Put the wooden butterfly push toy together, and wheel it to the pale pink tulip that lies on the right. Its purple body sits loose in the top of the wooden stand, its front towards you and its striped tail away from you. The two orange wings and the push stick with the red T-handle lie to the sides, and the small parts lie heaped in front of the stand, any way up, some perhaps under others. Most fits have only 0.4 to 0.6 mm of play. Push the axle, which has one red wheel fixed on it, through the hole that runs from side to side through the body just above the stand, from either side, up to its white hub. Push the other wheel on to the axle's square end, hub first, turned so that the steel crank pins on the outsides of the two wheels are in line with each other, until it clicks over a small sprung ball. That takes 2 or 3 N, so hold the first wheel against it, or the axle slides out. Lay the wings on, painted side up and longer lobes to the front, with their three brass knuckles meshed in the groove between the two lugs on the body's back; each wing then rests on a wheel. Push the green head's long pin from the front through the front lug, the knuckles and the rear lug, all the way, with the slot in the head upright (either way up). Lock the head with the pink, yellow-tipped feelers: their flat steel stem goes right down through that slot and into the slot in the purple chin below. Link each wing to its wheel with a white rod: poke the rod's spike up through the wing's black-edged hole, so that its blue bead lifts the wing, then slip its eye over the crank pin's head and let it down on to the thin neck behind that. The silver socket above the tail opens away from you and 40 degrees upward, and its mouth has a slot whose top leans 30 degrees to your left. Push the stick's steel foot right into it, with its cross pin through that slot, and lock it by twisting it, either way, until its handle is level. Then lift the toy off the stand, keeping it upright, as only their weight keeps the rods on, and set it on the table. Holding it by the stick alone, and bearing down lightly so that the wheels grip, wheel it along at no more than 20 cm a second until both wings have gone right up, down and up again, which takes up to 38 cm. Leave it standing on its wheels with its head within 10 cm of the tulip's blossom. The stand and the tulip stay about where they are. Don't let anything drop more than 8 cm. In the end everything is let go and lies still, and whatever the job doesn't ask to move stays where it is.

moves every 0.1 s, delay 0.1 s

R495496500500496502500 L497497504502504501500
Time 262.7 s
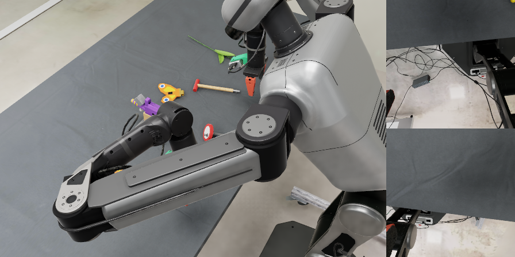C547 R555709493509599489543506590097 L505703385524596488561495579098

R490493500500493504500 L494493508504507501500
R490493500500495503500 L495494507503506501500
R489493499499494503500 L494494507503506502500
R486492499499492504500 L494493509504508502500
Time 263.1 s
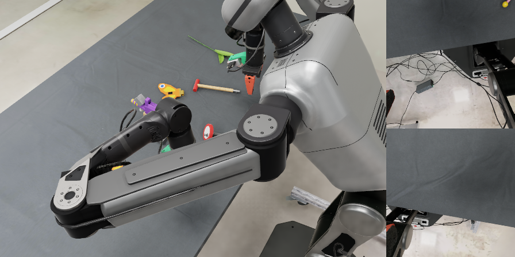C547 R553707493507599490534507594097 L503701387522597490567493574098

R484490499499492505500 L492492511505509502500
R485490500499493505500 L493493510505507501500
R485490500500493505500 L494493509504507501500
R485490500500493505500 L493492510504508502500
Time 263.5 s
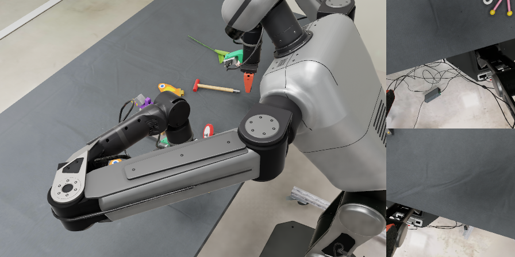C547 R548704492503599489523510597097 L500698391519598494575489565098

R484490499499492505500 L492492511505509502500
R485491500499493505500 L493492510505508502500
R485491500500493505500 L493492509504507502500
R485490500500492505500 L493492510504508501500
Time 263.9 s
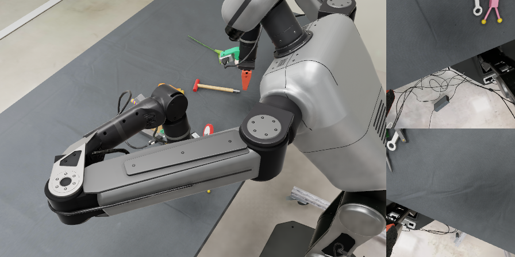C547 R544701492498599489511512599097 L497695395517599499583487555098

R484489499499492505500 L493492511505509501500
R485490500499493504500 L493493509505507502500
R485490500499493504500 L493493509504507502500
R484490500499493505500 L493492510504508502500
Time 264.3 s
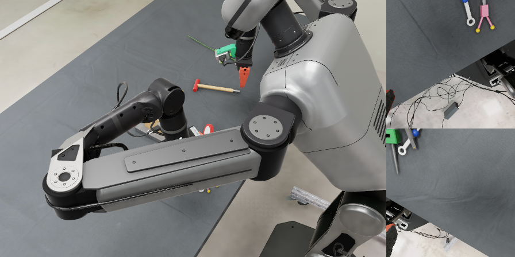C547 R539697491495599487498513599097 L495692399515599503589485544098

R483489500500492506500 L492491511505508501500
R485490500500493505500 L494492509505507501500
R486490499499493504500 L493493509504507502500
R485490499499492504500 L493492509504508502500
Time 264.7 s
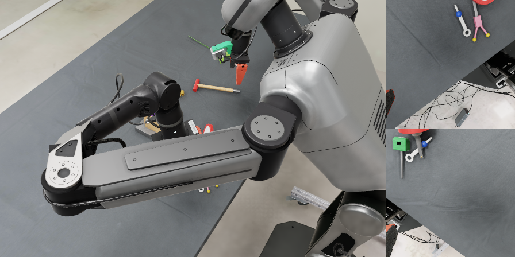C547 R535695491491599486487513598097 L493689403515599508593484533098

R484489500499492505500 L492492511505508502500
R485490500499493505500 L493493509504507501500
R486490500499494505500 L493493509504507501500
R485489499499493505500 L493492510505508501500
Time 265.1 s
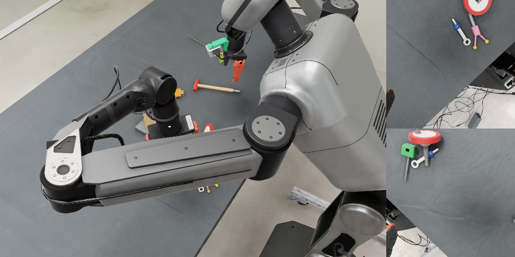C547 R531691490487598483475513596097 L490686407514598512596484521098

R484489499500492505500 L492491510505508502500
R485490500500493504500 L493492508504507502500
R486490499499493504500 L493493509504507501500
R485489499499492505500 L493492510505507501500
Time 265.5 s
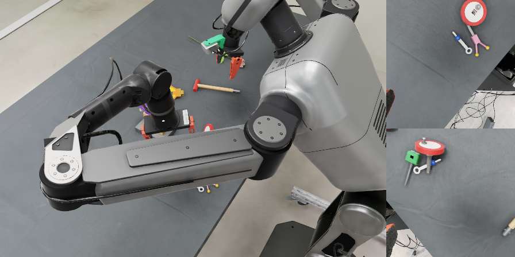C547 R526688490484597480461512591097 L487683411514597518599484507098

R484488500499492505500 L492492510505507502500
R486489500499493505500 L493493508504507502500
R486490500499494505500 L493493508504507501500
R486489499499493505500 L493492509504508501500
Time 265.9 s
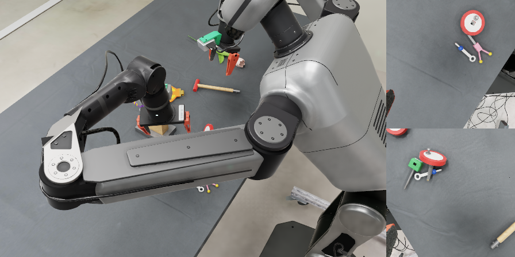C547 R521685489481595477450511586097 L484680415515596523599486494098

R484489499499492505500 L492491510504508501500
R485489500499493504500 L494493509504507501500
R486490500499493504500 L494493510504507501500
R485489499499493505500 L494492510505508501500
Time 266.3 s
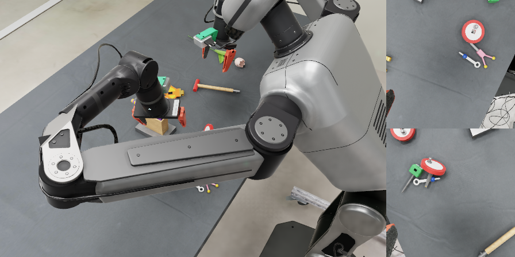C547 R517681489479594474440509579097 L481676418516595527598488482098

R485489499499492505500 L492491510505508502500
R486489499499493504500 L493493508504507502500
R486489500499494504500 L494493509504507501500
R485489499499493505500 L494493510504508501500
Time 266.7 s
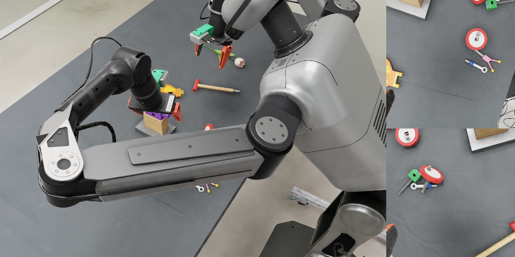C547 R512678488477593470431506572097 L479673422518593531595492471098

R484488499499492505500 L493492511504508501500
R486489499499493504500 L494493509504507501500
R486489500499493505500 L494493510504507501500
R486489499499492505500 L494492510504508501500
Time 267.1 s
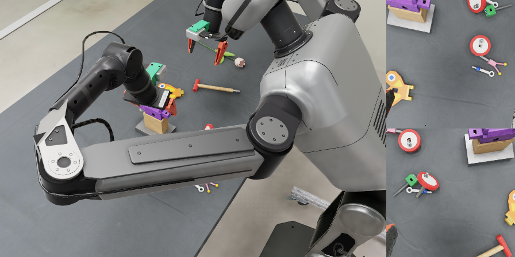C547 R508675488476591467422502562097 L476670426520591535591495460098

R485489499499492505500 L494491511505508502500
R487490499499494504500 L495493509504506501500
R487490499499495504500 L495494508503506501500
R487490499499494504500 L495494509504507501500
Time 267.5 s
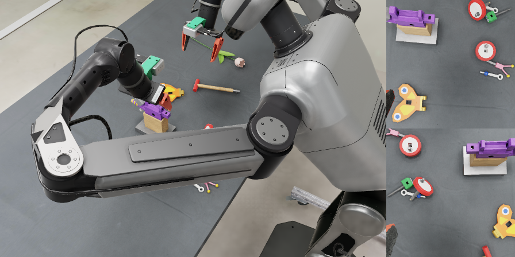C547 R504672487475590463416499555097 L473667429522590539588499452098

R490493500500496503500 L498496506502505501500
R494496501 L499499502
R497497501
R497497501
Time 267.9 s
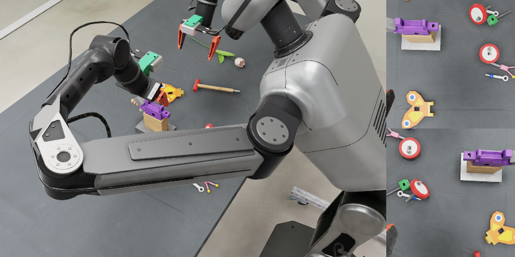C547 R502670487475589462414497550097 L472666431523589540585502447098

R497497501
R497498501
R498498501
hold
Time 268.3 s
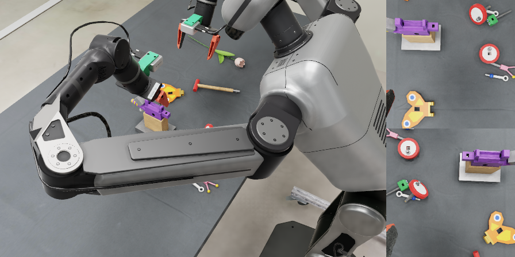C547 R501670487474589462414496551097 L472666431523589540585502447098

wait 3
L500505500
L500519502500501499500
L500539504501502499500
L505558505501503498500
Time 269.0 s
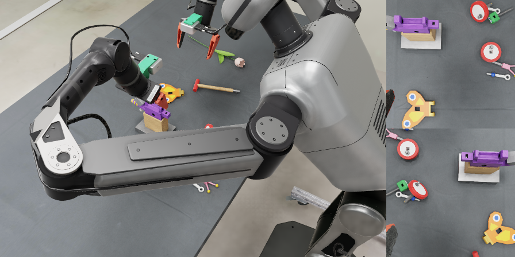C547 R501670487474589462414496551097 L471670431523589540585502447098

L512571504501504497500
L521579501501504496500
L530582498502505495500
L538579495503505494500
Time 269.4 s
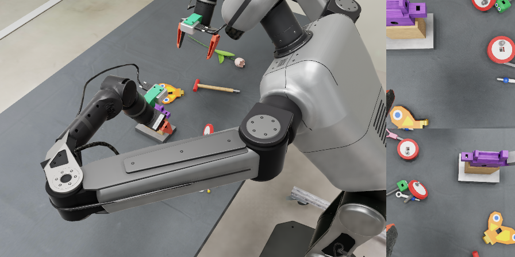C547 R501670487474589462414496551097 L475697433527588540582502443098

L544573492503505494500
L546563490503504495500
L544550491503504495500
L537536492503503496500
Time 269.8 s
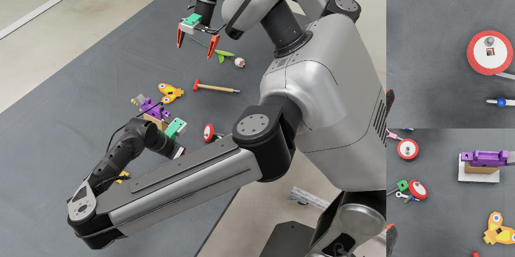C547 R501670487474589462414496551097 L490725430534584542578499438098

L525521495502502497500
L512508498
L503502501
L500500501
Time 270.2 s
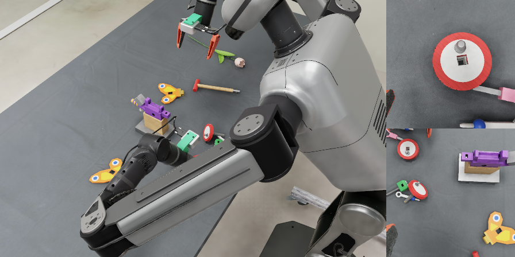C547 R501670487474589462414496551097 L498732428538582542577498436098

hold
hold
L503503504501499501478
L505506506501499501478
L509508506501500500487
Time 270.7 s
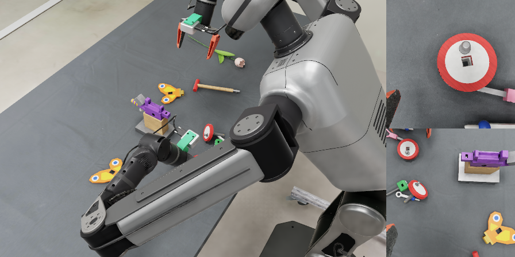C547 R501670487474589462414496551097 L498733429536582543577500436084

L509508506
L507507505501499500500
L504505504
L504505502
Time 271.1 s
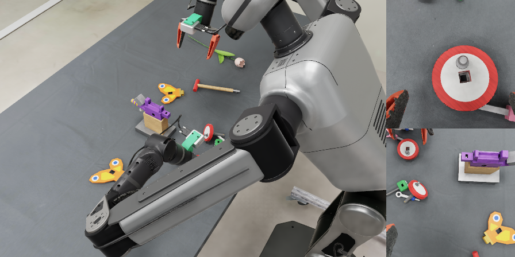C547 R501670487474589462414496551097 L501735432536582545577501436077

L504506503
L504506503
L504506503
L503505503
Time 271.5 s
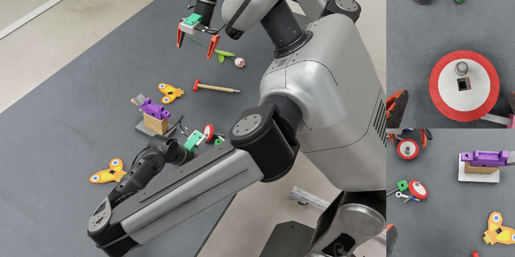C547 R501670487474589462414496551097 L502737433536582545577501436077

L503505502
L502505502
L502504502
L502504502
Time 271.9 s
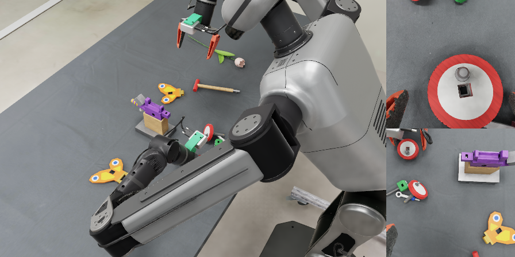C547 R501670487474589462414496551097 L503738434536581545577501436077

L502504501
L502504501
L502503501
L501502501
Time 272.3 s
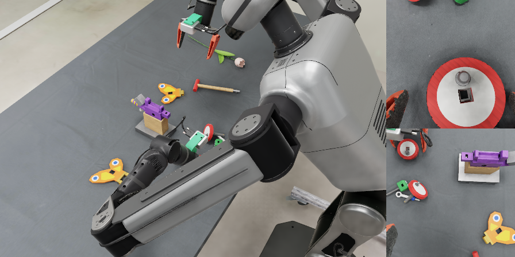C547 R501670487474589462414496551097 L504739435536581545577501436077

L501503500
L501504500
L502504500
L501503500
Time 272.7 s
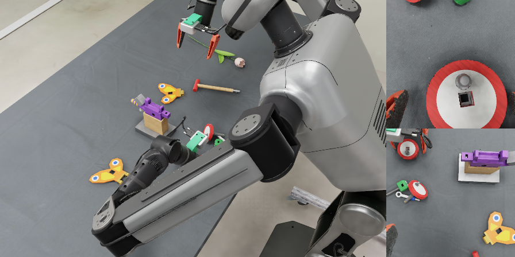C547 R501670487474589462414496551097 L504739435536581545577501436077

L501503500
L501504501
L501504501
L501504501
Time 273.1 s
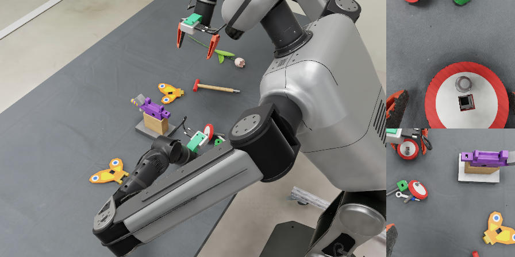C547 R501670487474589462414496551097 L504740435536581545577501436077

L501503500
L501502500500499500460
L500501499500499500460
L501501499500500500460
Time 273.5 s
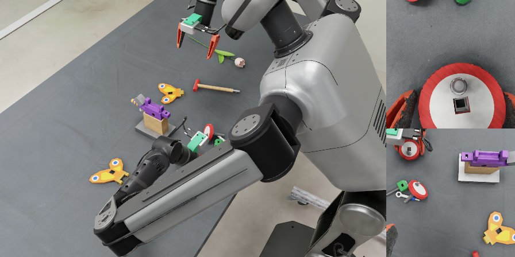C547 R501670487474589462414496551097 L504741436536581546578501437060

L501501499500500500460
L501501499500500500460
L500501499500500500460
hold
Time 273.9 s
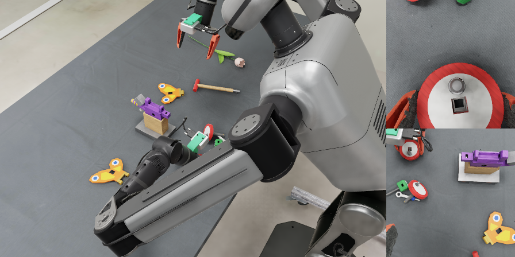C547 R501670487474589462414496551097 L504741436536581546577502437060

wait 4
L501494500
L501488500
L499484500
L497482501
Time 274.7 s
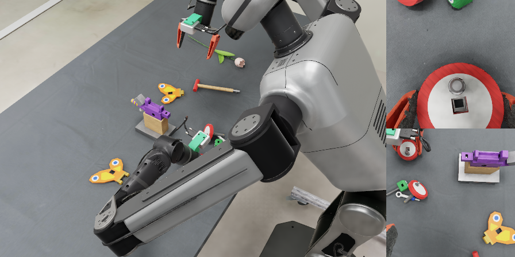C547 R501670487474589462414496551097 L506738436537581546577501437060

L496488501
L493489500
L491487498
L488485498
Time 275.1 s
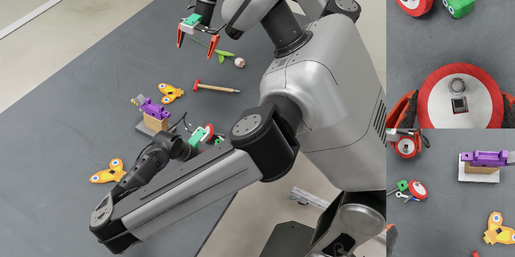C547 R501670487474589462414496551097 L505734435537581545577500437060

L488485498
L488485498
L489484499
L490486500
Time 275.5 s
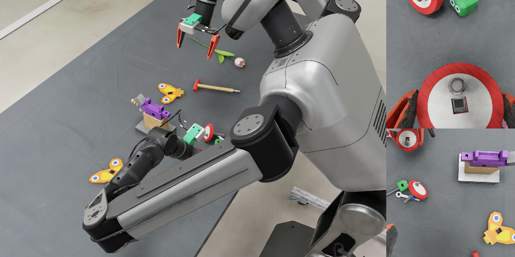C547 R501670487474589462414496551097 L501730434536582545578500437060

L489488499
L488488498
L485488498
L486489498
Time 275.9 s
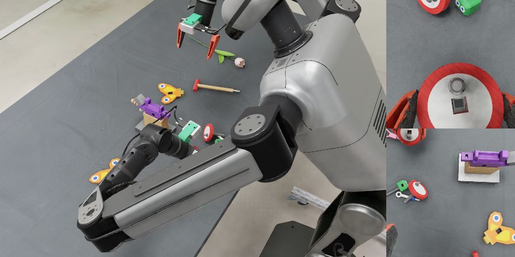C547 R501670487474589462414496551097 L498726433537582545578500437060

L491493499492481490490
L495496501484462480490
L497497502481457477490
L497497502481457477490
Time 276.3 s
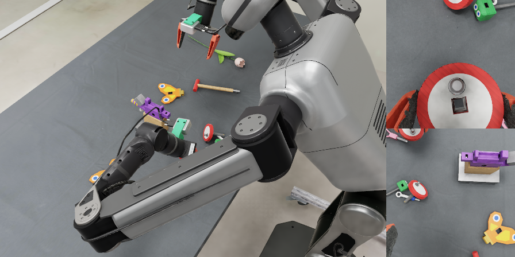C547 R501670487474589462414496551097 L497724432537581545592476469060

L497497502481457477490
L497498502481457477490
L497498502481457477490
L497498502482457477490
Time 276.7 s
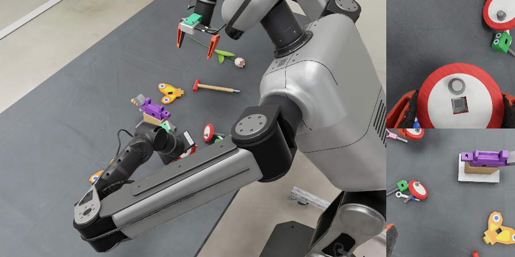C547 R501670487474589462414496551097 L496724432536582545574446539060

L497497502490476487490
L497498502498494497490
L498498502
L498497502
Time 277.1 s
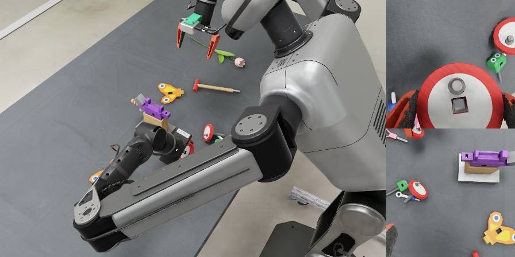C547 R501670487474589462414496551097 L496724433536582545550442565060

L497497502
L497497502
L498498501
hold
R500507499499502497500
R499524497497507491500
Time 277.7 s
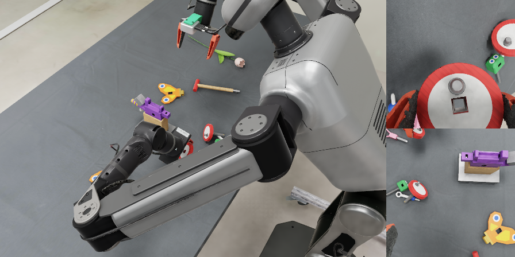C547 R501670487474589462414497551097 L496724433536581545550442564060

R498547492496513482500
R502571485496516474500
R509587475495518469500
R518595466496518467500
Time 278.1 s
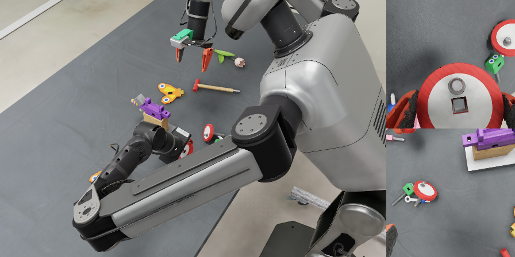C547 R500686486487592463429518568097 L496724433536581545550442564060

R526595461497517467500
R531584458498515470500
R531567461499511476500
R524544471499506484500
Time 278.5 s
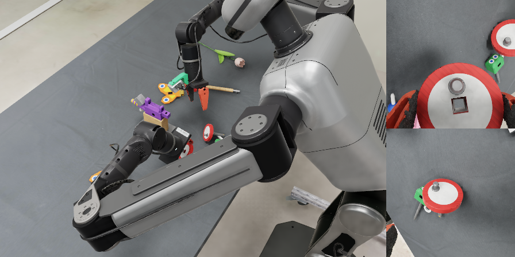C547 R508720474516591461464542583097 L495724433536581545550442564060

R513521484499502492500
R505508493
R502502498
R501502499
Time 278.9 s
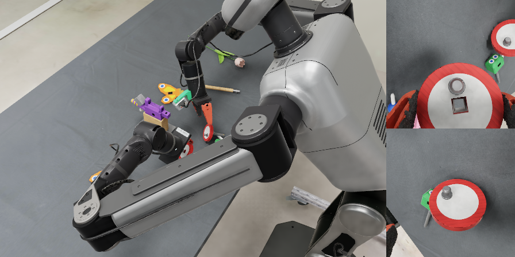C547 R511725470521589459469546583097 L495724433536581545550442564060

hold
L499500502500498499490
L495500508500492495490
L488501516500484489490
L480501522499477485490
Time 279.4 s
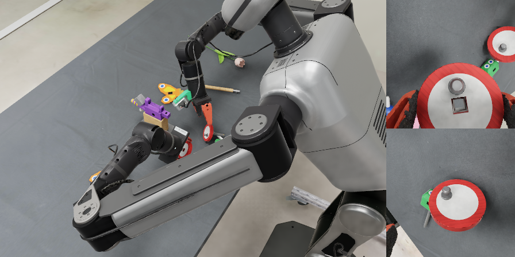C547 R511725470521589460469545583097 L493723436537578550537438569060

L473501526499471481490
L467500529501468478490
L461499530502467476490
L456499527502467476490
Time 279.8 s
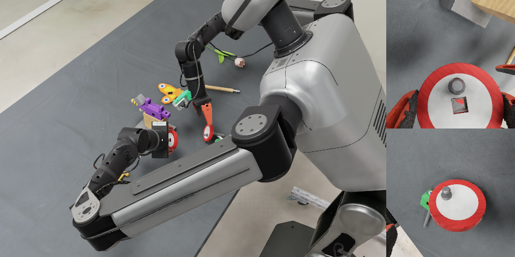C547 R511725470521589460469545584097 L479722448533566567484434573060

L454499524502468477490
L455498519503471478490
L460498515504476482490
L469499510503482486490
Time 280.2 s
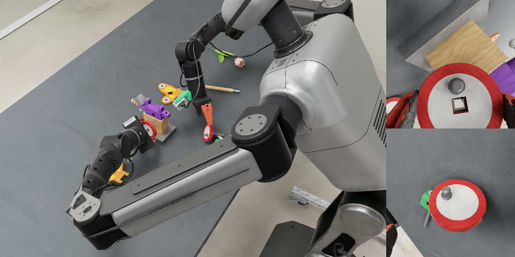C547 R511725470521589460469545583097 L463720455522555580441442556060

L482501505502490492490
L494502502501496496490
L500502500
L502502500
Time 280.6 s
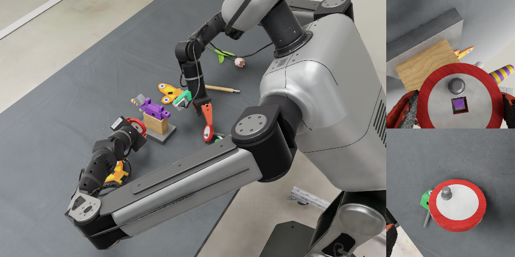C547 R511725470521589460469545583097 L456720457517551584428447546060

L502502500
L502502500
L502502500
hold
hold
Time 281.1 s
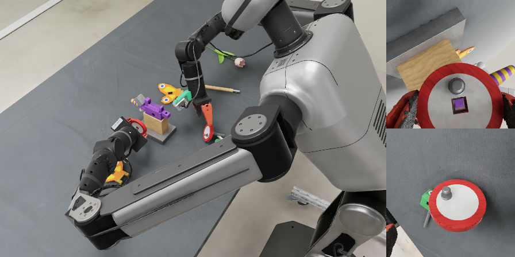C547 R511725470521589460469545583097 L456720457517551584428448546060

hold
R501504498500500500478
R503508496500500500478
R504510494499500499488
R504509493
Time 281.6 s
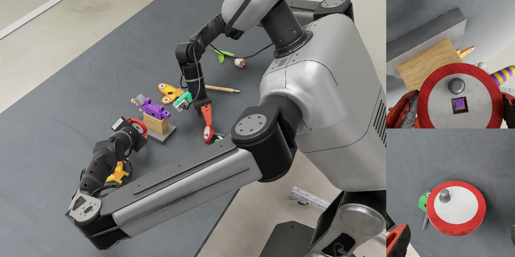C547 R512727469521589460469545584076 L456720457517551584428448546060

R503508494
R502505495
R501505496
R501505496
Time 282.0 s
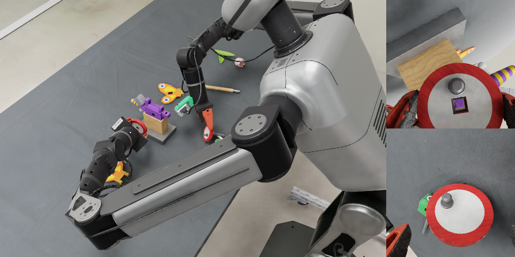C547 R513730468522589460469546583076 L456720457517551584428448546060

R501506496
R502505496
R501505496
R501504497
